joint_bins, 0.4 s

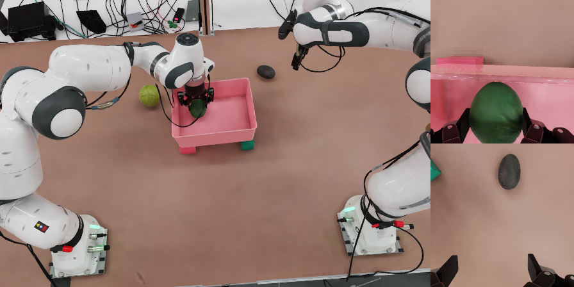R joints 3 13 15 -112 -7 124 -32, 573 -353 214, 3 -5 -100, 82 -57 5, 89. L joints -32 31 -15 -102 7 130 -52, 460 67 109, -3 -2 -100, 5 -100 1, 66. Camera -216 18 1115, 45 -1 -89, -7 -100 -2

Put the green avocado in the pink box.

120 140 123 143 129 124 125 255 127 129 128 129 129 127 127 74
